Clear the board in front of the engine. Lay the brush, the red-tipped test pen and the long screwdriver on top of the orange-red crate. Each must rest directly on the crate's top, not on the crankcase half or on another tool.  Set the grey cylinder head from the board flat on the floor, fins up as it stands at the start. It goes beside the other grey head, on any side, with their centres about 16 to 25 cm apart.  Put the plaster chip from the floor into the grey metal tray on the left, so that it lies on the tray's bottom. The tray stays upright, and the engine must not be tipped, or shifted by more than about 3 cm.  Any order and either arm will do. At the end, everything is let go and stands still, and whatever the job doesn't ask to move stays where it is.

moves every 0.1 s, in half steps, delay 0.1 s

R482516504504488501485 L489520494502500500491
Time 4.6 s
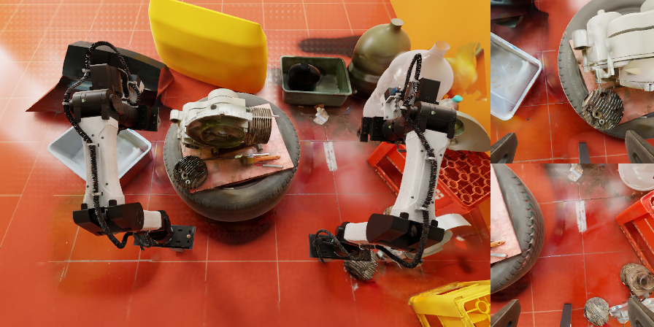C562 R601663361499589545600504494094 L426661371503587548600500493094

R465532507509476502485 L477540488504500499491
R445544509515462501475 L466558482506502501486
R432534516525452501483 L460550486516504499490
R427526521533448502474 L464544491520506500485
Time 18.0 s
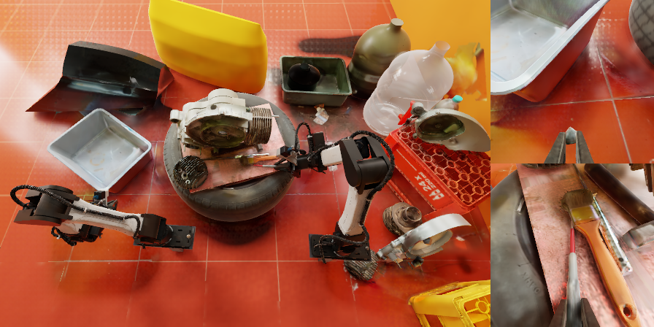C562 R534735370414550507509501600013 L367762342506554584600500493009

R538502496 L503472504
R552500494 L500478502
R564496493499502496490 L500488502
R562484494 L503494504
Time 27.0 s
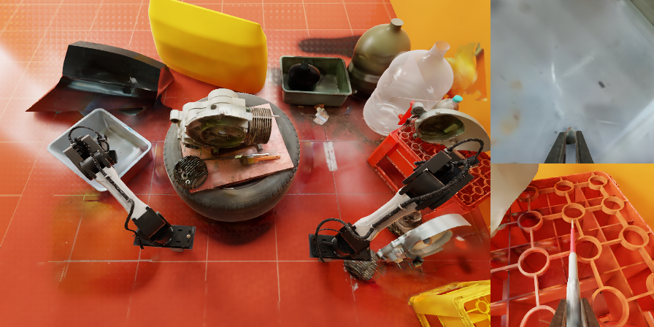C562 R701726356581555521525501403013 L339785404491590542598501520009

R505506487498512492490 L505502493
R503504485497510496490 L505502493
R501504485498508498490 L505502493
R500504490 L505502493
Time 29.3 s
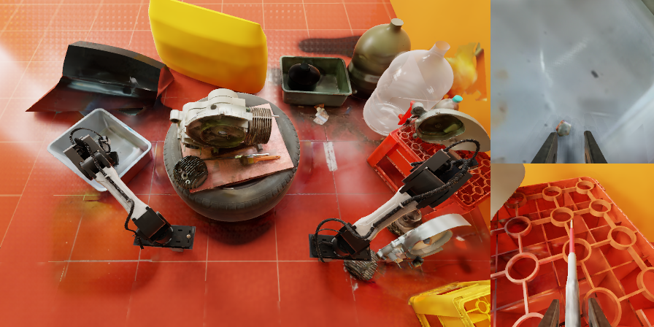C562 R702727354585551515518500402026 L341786403494592540598498520024

R498504502 L488492511505500505500
R495482503 L488470511505500505500
R492460502 L489448508505500505500
R478444502498492502500 L495424505
R467424507498484500500 L495402505505498503500
R456424513500474498500 L498378509505494505507
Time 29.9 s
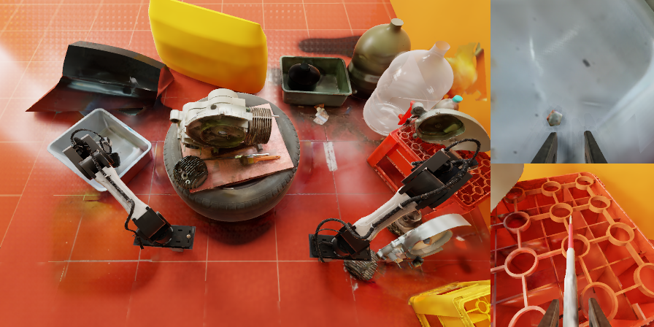C562 R700727353582555514519498402026 L345786399498593537598495520024

R449420522503466493500 L497358515506490509507
R451422528506462489500 L501352514506486509500
R451422532505460487500 L505356513504482507507
R452422534507458486500 L514368507499482506507
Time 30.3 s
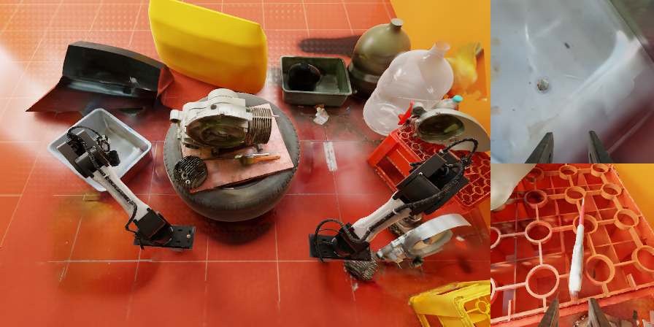C562 R691725352576560523532496405026 L350774396500594535597491523032

R452418536509458484500 L519378502497482507500
R452416536509458484505 L520380496495480507506
R450418537509458484505 L519380494495480507506
R450420537509458484500 L517378493495480507500
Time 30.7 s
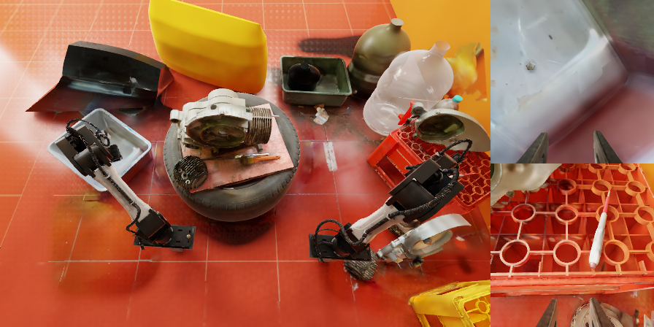C562 R682722354570562535548495413029 L357761393502595530595488530041

R448424535509456486500 L521380492495480507507
R446426533507456486500 L526384487493480507507
R446426533507456486500 L532390485493480505500
R443428532507456486500 L537394482493480505507
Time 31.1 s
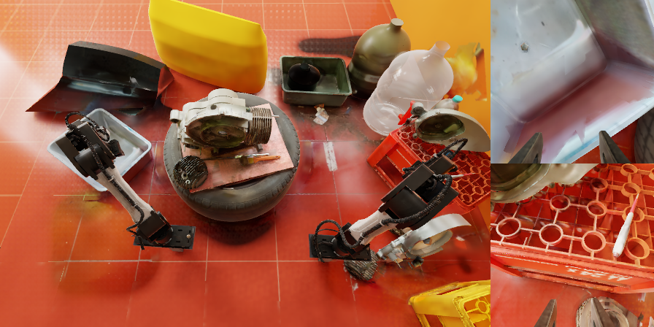C562 R673719356562563547564495423030 L365749390504597525592487538049

R441432532507456486500 L539398480493478505507
R441436530507456486500 L542400477493478505500
R439438531508456488500 L545404479502480510500
R438438529508456488500 L547408478511482516500
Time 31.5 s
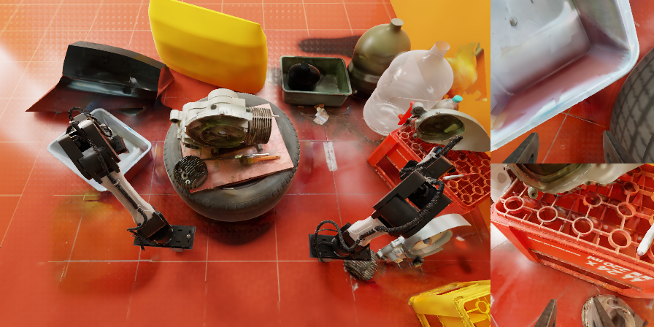C562 R664717358551564557577495436030 L375739386506598520588485545056

R436440529510456488500 L547410480516484519500
R436442527510456488506 L543412489524484526500
R434446528508456488506 L538414498530484529500
R434446528508456488500 L537420501533484530500
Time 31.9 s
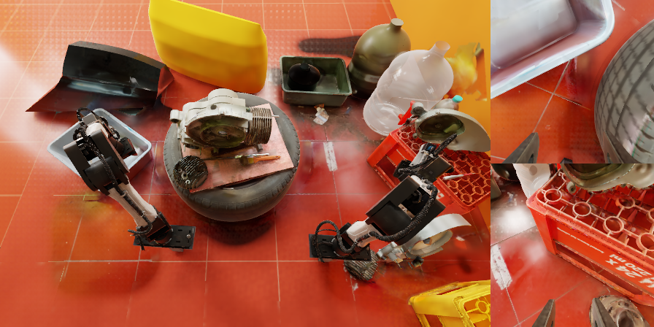C562 R655715360539566565587496452034 L388731377505598521585485550056

R434448528510454488500 L534422507537482531500
R434450526509454486500 L533424512539482531500
R433450524509456486500 L533426512539482531500
R431452524509456486500 L533424514539480531500
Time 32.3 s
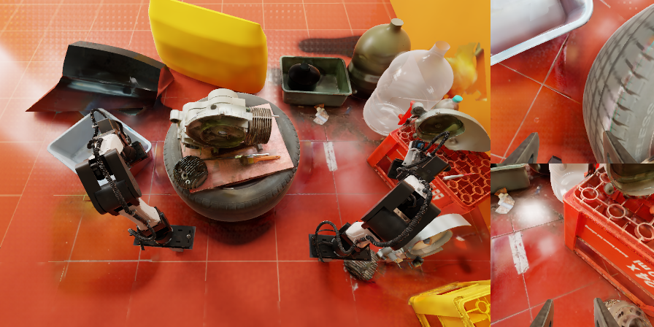C562 R646714362525567570595496469035 L401725371499596529585486551056

R433452522509456486500 L535426513541480531500
R435456521509456486500 L537426511541478531500
R433458522509456486500 L538428509542478528500
R433456522511456485500 L538426509542476526500
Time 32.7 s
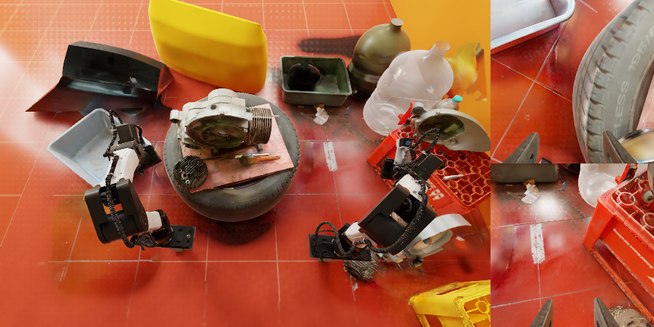C562 R636713364512568572599495488035 L414721367491592538585488552056

R433456522513456485500 L538428509544474524500
R435456521513456485500 L540430506541472522500
R435458521513456485500 L543436500536468519500
R435460519512456487500 L544440495534466516500
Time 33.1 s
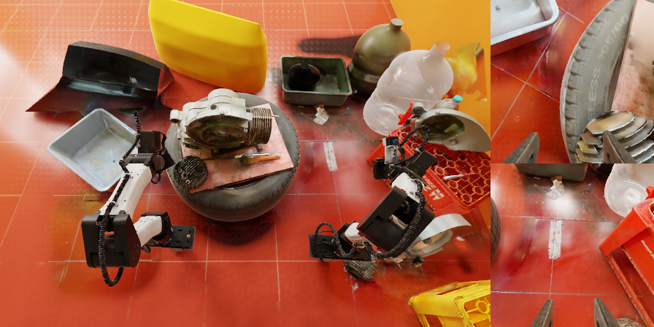C562 R625714365497570572599494510035 L428715364482586549585488551056

R435458521514456487500 L543446491528460509500
R435456521514456487500 L543446491525456501500
R438454525516458487500 L546444495524456497500
R430452526516452487500 L554440503523456493500
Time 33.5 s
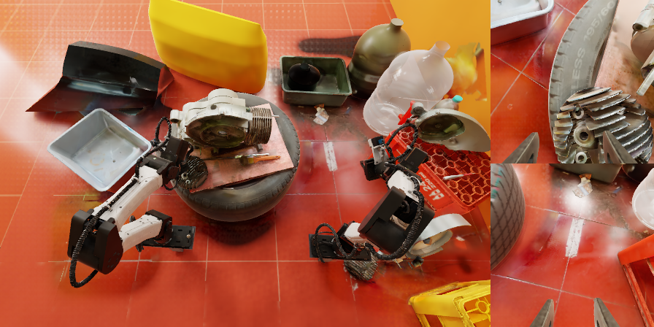C562 R616715366486572568596494527035 L439715359477585548582490557056

R422452530516448487500 L560444504523456491500
R415452531514442489500 L562452502522456489500
R413456532514442489500 L563458500520458490500
R412464528513442491500 L543482502523464491500
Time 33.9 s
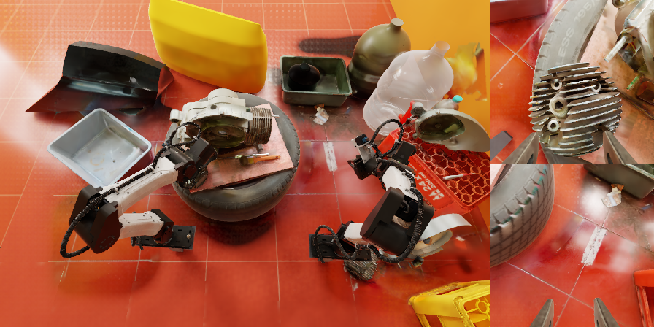C562 R604715368472573562586491550035 L452713356474586544574488566056

R411470524513442491500 L524502505523470493500
R411470526515442491500 L505496513524478495500
R409468526517442493500 L498488521522484498500
R407468527517442493500 L502476528524490497500
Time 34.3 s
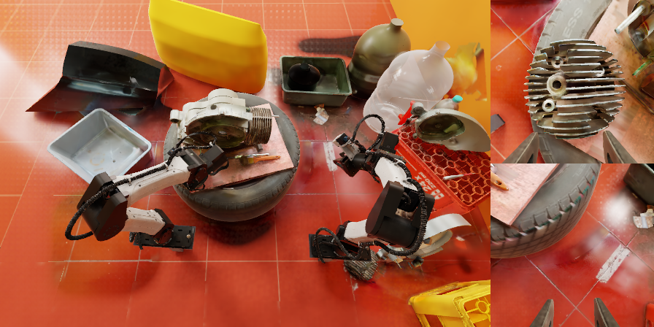C562 R590716369458575550568490572035 L456717353471587541566487574056

R409468526519444492500 L502472530524494497500
R409468526519444492500 L502472530522496500500
R409470526517444494500 L502472530522496500500
R410470528517444494500 L504474528520496500500
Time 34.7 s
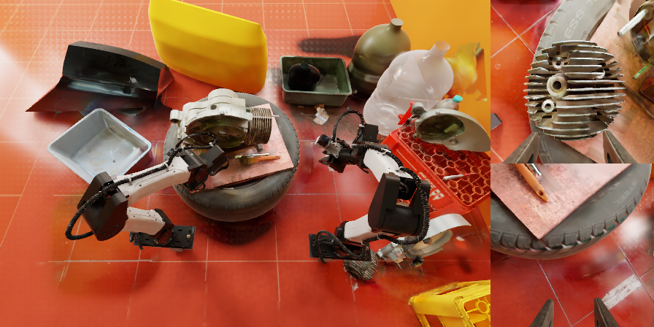C562 R575717371448577538544486589035 L456716354471586542564485576056

R409472526515444495500 L504478522516498499500
R409474522515444495500 L503480516512500498500
R409474522515446495500 L504484511508500498500
R410476520513446495500 L505488507
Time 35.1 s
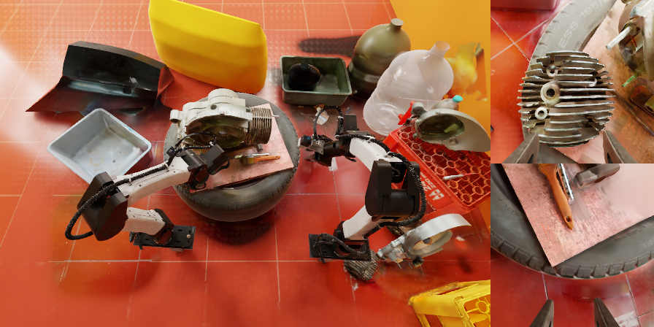C562 R559718374442579521513484598035 L455715356470583547563480575056

R414478519513448495500 L505492503
R440476516512462498500 L504496501
R449482510512466498500
R457484511510468498500
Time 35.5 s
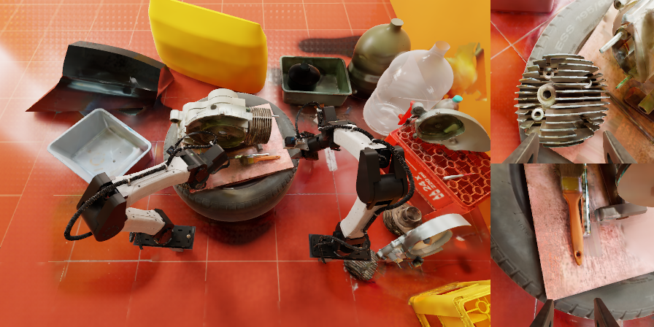C562 R548719376440580510492482598035 L456714357470582548563479575056

R454486513510468498500
R462484512510474498500
R473486509508484500500
R482488510508490500500
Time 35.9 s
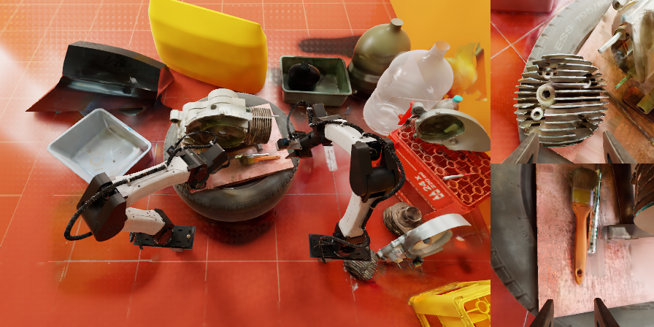C562 R542721377441581502478482596035 L456714357470582548563479575056

R484492513509494502500
R483492516509496502500
R482490520511496502500
R482490522513498502500
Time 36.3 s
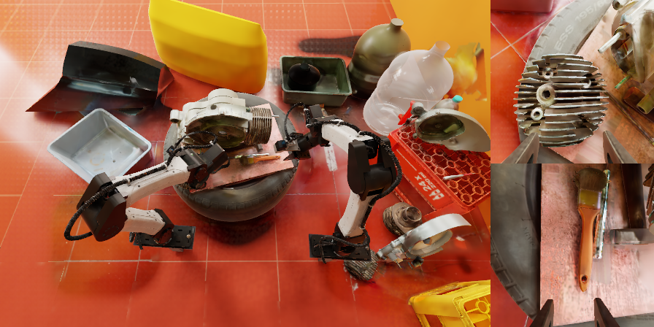C562 R541723375441581499475484596035 L456714357470582548563479575056

R480492524513498504500
R485486526515500503500
R488486523513500504500
R490482520511500502500
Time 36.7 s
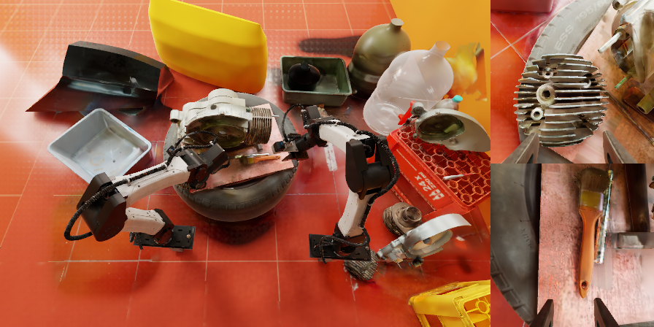C562 R540724376441581499474483595035 L456714357470582548563479575056

R491484518509500502500
R491484516509502502500
R491482518511502502500
R493482518509502502500
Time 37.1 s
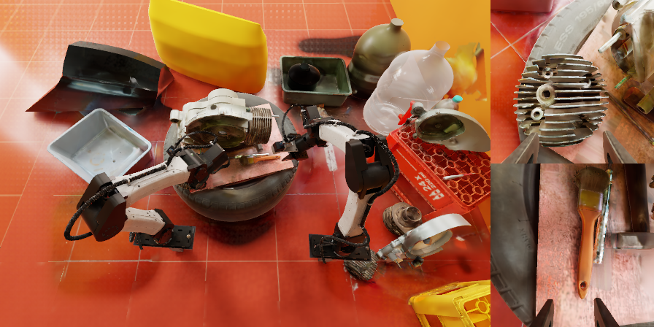C562 R539724376441581499474482595035 L456713357470582548563479575056

R495482513509500502500
R498482511507500503500
R498484509507500503500
R497484507
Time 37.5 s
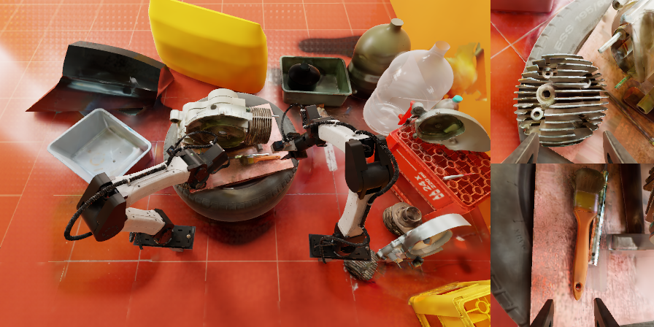C562 R539724377441581501474480595035 L456713357470582548563479575056

R499486504
R499486504
R498486502
R500490502
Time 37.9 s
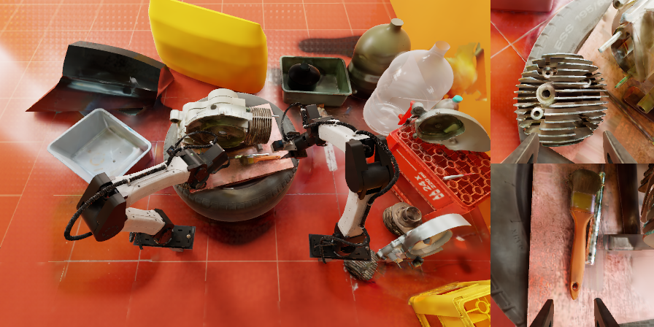C562 R539723378441581502475479594035 L456714357470582548563479575056

R500494500
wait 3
R494510501500502500500 L500510500495498505500
R487520505502504502500 L500522498489498508500
R483526507502504502500 L500530498486496513500
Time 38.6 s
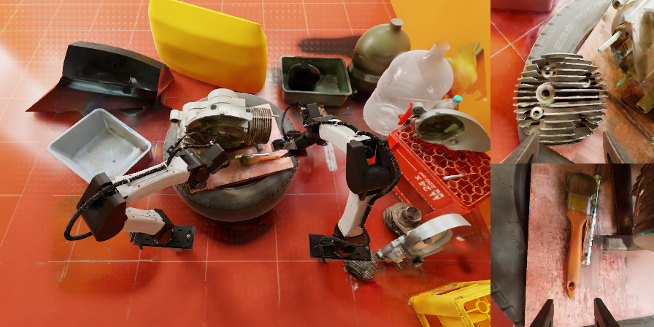C562 R538722379440580504475477594035 L456713357470582548563479575056

R482534504502504502500 L497538495485496515500
R487540496 L497536495487496515500
R492542491496504499500 L495524495490496510500
R493542493496504499500 L495516495491498508500
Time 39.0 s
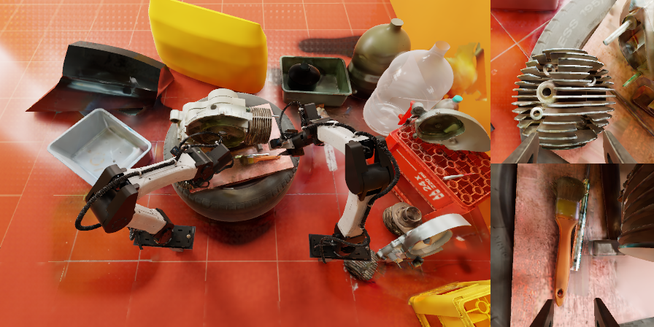C562 R535722381439578509477472593035 L457718357465583543562486577056

R493546493495504497500 L493512495493498505500
R493548493495504497500 L493512493493498505500
R492550491495504497500 L493512493493498507500
R498550490493504495500 L491512496495498507500
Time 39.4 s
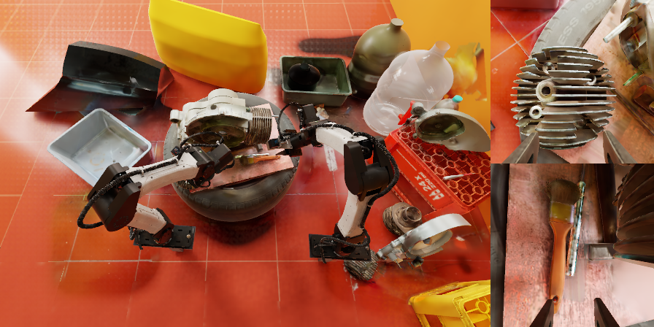C562 R534723382437577511479470593035 L457718357465584542562487577056

R502548489493504495500 L493510495495500507500
R504546489493502493500 L493506497
R505546487491502494500 L495504497
R505546485491502494500 L496504499
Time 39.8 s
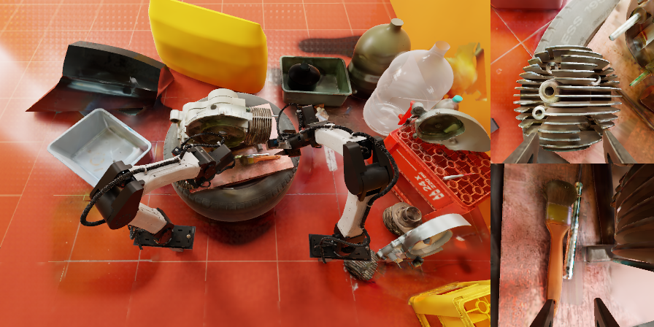C562 R533723383437577512480469593035 L457719357463584541562489578056

R505546485491502494500 L496502499
R505542487491500494500
R504528491493500495500
R502512498
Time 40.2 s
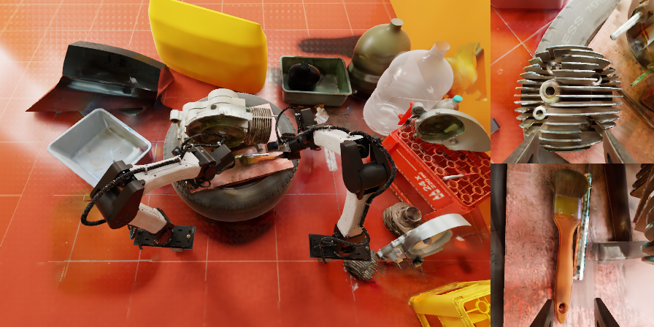C562 R534728381439579510480473594035 L457719356463584541562489578056

hold
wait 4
L496502499
L491502498
L493502497
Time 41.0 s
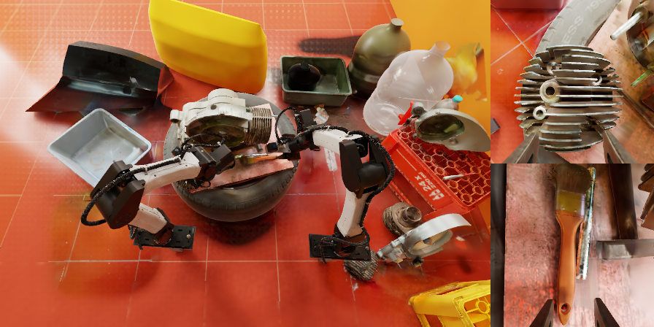C562 R534729381440579509480474594035 L456719356463584540562490578056

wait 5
L500496502
L500496502
L500496502
hold
hold
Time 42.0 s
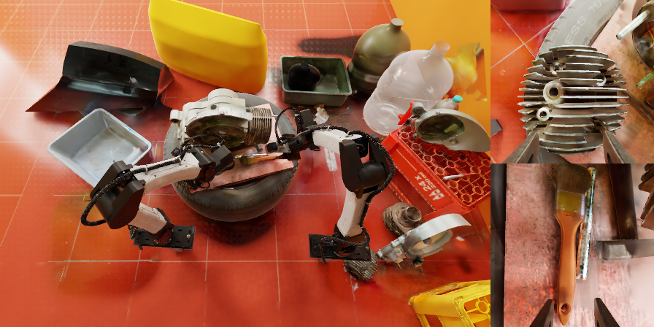C562 R534729381440579509480474594035 L456719356462583540562491578056

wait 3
L501500504
L501500506502498498500
L503500505
L503500505
L503500505
L503500505
L503500505
L503500505
L503500505
L503500505
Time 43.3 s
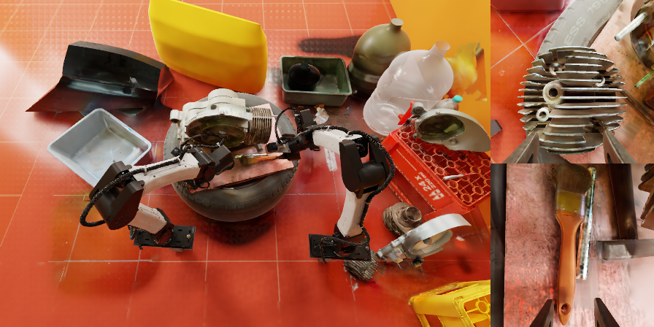C562 R534729381440579509480474594035 L456719356463583541562490578056

L503500504
hold
hold
hold
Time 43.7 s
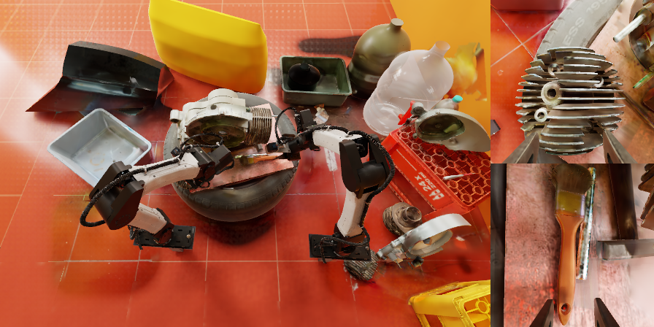C562 R534729381440579509480474594035 L456719356463583541562489578056

hold
L500504500498500502500
L500508498495500505500
L498514498493500507500
L497520496491500508500
L497516496491500508500
L497516496493500507500
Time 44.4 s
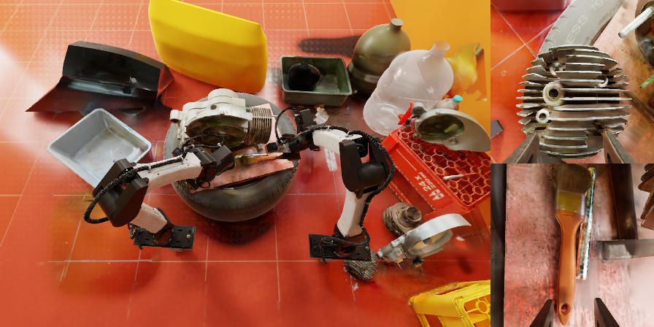C562 R534729381440579509480474594035 L455721356460583538562494578056

L497518496491500508500
L497520496492500510500
L497514496493500507500
L500508498
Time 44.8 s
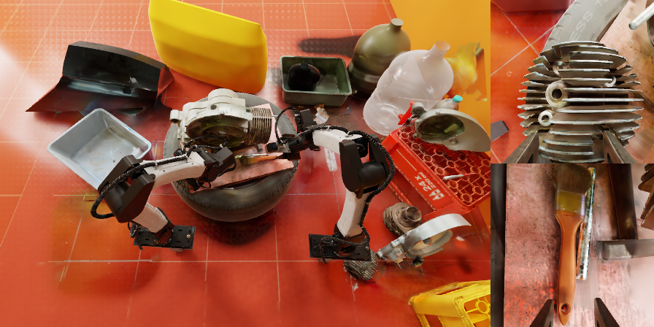C562 R534729381440579509480474594035 L455724355457583535562499578056

hold
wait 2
R500506500
R502512498498500498500
R501524494493500497500
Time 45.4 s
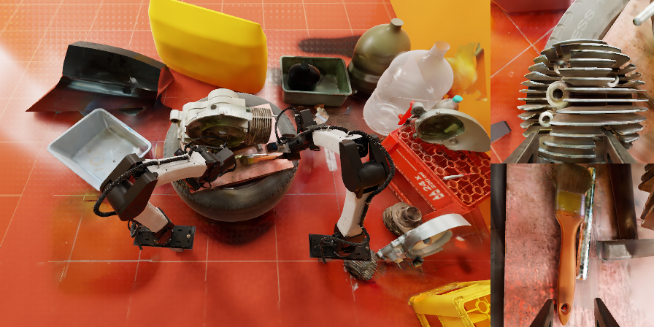C562 R534729381440579509480474594035 L455724355457583535562500578056

R502532491491500498500
R502534491491500498500
R502532491491500498500
R503520493
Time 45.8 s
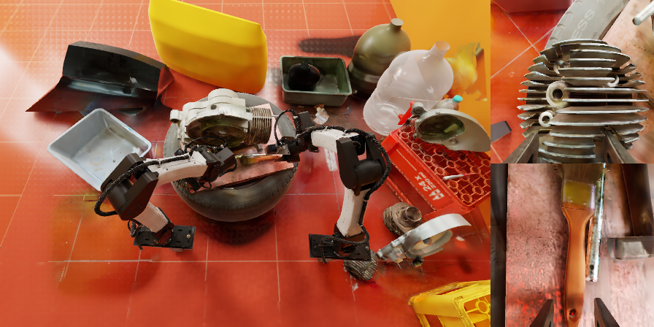C562 R534734380441580505479479595035 L455724355456583535562500578056

R501512496
R502510498
R502510498
R502510498498500498464 L498500500500500500460
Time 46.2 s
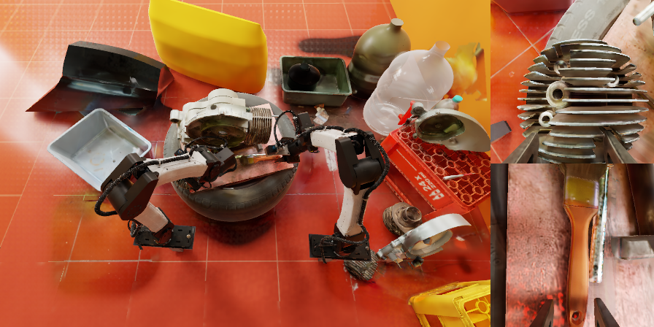C562 R534734380441580505479479596036 L455724355456583535562500578056

R502510498498500498464 L498500500500500500460
R502506498498500498483 L500502498500500498460
R502504498500500500483 L502502498500500498460
R502506498500500500483 L500502498500500498460
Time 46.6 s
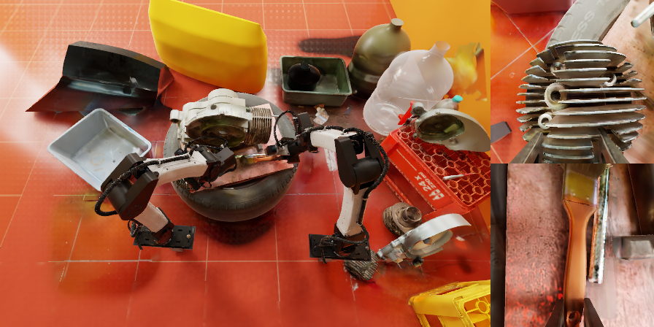C562 R534735380441580505479479596017 L455724356456583535562500578047

R502492498 L500478498
R501480496500502500490 L500456498
R503466495 L500436498
R505454495502504500490 L496414501
R524446497 L489422504507500505490
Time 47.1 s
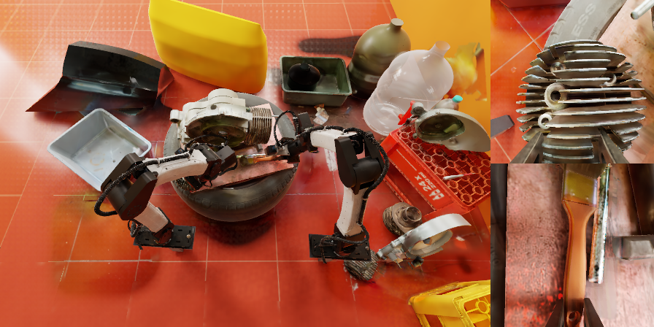C562 R534735379441580504479479596017 L456722355458585531562502578047

R541438500 L482436504507500507490
R553432508506504501490 L478456500508500509490
R556432513509504502490 L478464500508500509490
R547436513511500504490 L483464506509500506490
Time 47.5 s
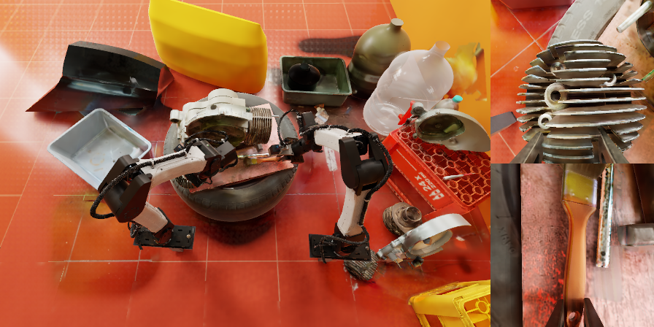C562 R540732379442582503481483597017 L457718354458586531562502579047

R532442508511498504490 L485464507509502506490
R524444505509496504490 L485466507509502506490
R519442504509498506490 L490472510509502506490
R520442506511498506490 L492482510507502507490
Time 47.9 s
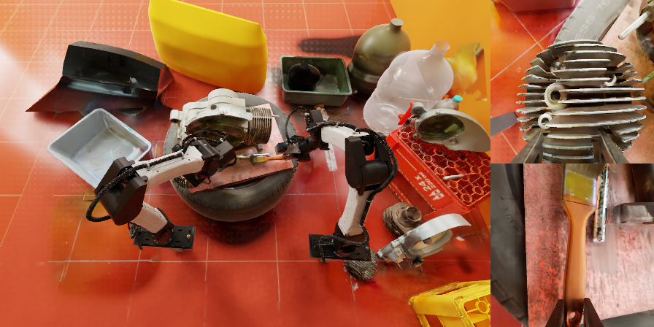C562 R545731379443582503481483597017 L456715354458585532562501579047

R520442506509500506490 L496492509505500505490
R518442507509500506490 L497498505
R516442507509500506490
R511444506510498508490
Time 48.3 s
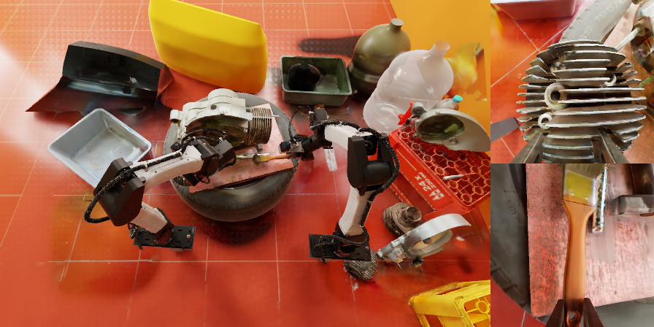C562 R548730379443582503481483597017 L454713355456583534562501578047

R507446505510498508490
R503448505510498508490
R499450504510500508490
R499450506510500508490
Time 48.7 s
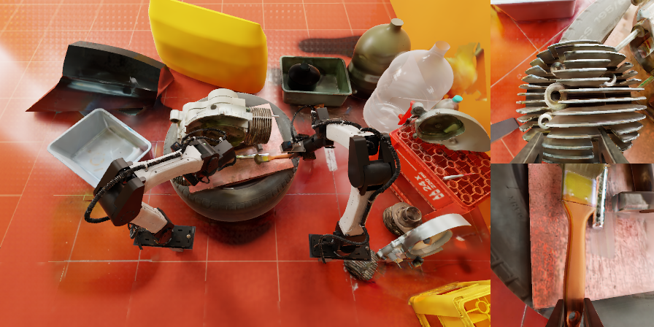C562 R549729379443582503480483597017 L454713355456583534562501578047

R499454506509500506490
R499470504507500505490
R498488500
hold
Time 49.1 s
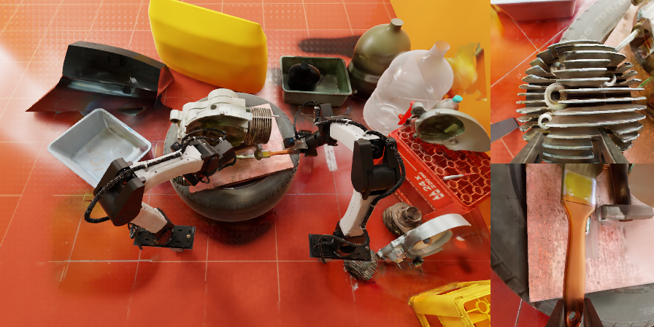C562 R549723380441580507481478595017 L454713355456583534562501579047

R502506498
R502506498
R502506498
R502506498
R502506498
R502506498
R502506498
R502506498
R502506498
R502504498
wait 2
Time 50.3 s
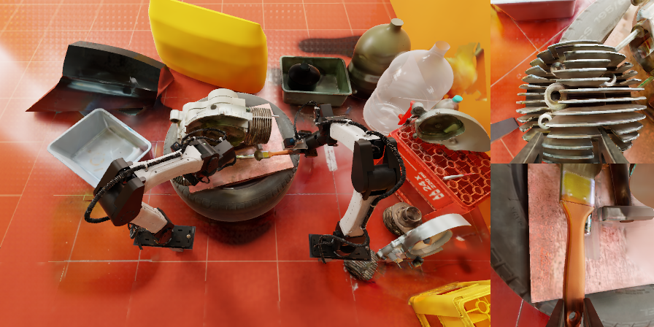C562 R549723380440580506481478596017 L455713355456583534562500579047

hold
R520496490500508500490 L523498491500514500490
R540488478500516500490 L545494483500526500490
R560478465502524502490 L561492478500536502490
R567464468506528501490 L565488477502538502490
R567462470506528501490 L559486480502534502490
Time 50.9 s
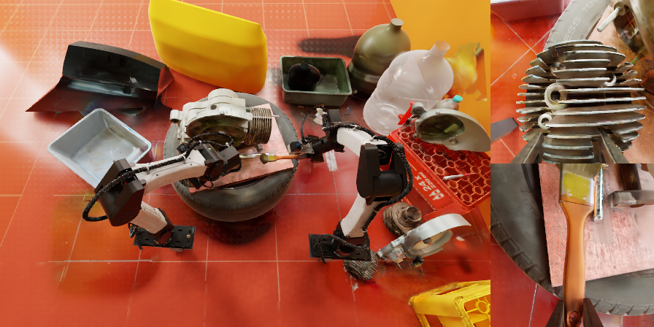C562 R556722374441580509488480597017 L461713352460583539570500571047

R567466468504528501490 L558484484502534502490
R568472464500530502490 L560482484502536502490
R567476458498528502490 L558484484503536504490
R564476452497528505490 L560484484503538505490
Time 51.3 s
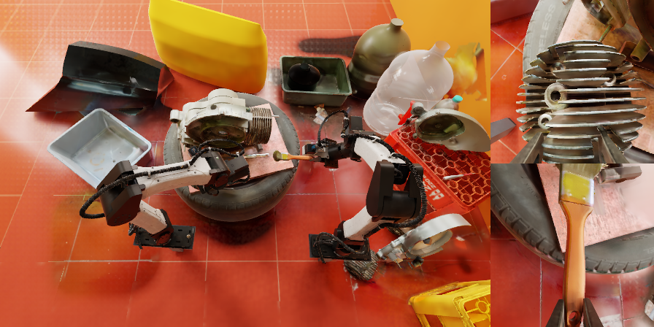C562 R570717369444580523506475597017 L470711348469583547582498557047

R563476449495528505490 L562486483503538505490
R561476447495526505490 L562486485503538505490
R561474447495524505490 L565488487503538504490
R558476445495522505490 L567488489505540503490
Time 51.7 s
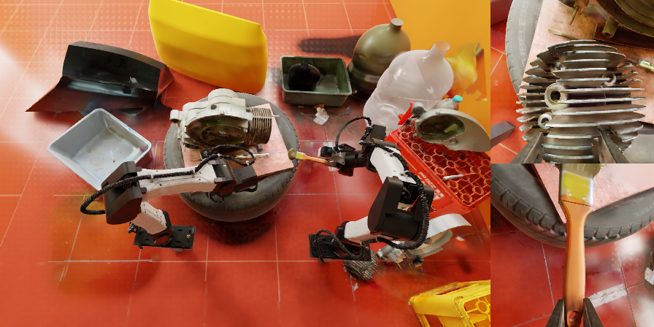C562 R581713363448579532521475595017 L478710345475583551590500544047

R556478444495520507490 L567488489504540501490
R556478444495520507490 L571488488504540501490
R556480446495520507490 L573488489504540501490
R555480448495520507490 L578490490506540501490
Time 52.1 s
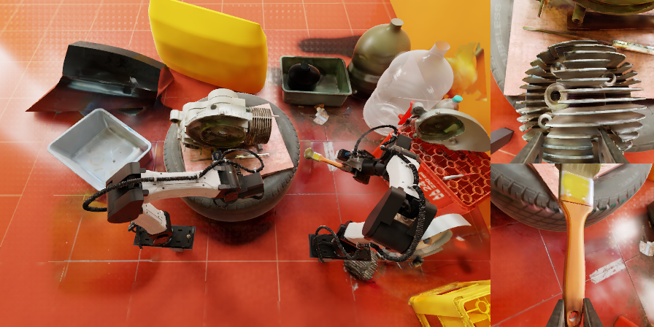C562 R594710356454579540536475590017 L486710342484582554596501528047

R558478456498520509490 L580490490506540499490
R562474463502522508490 L582490490505542497490
R565470471503522505490 L582490492505540497490
R565472481508528509490 L594490489505546495490
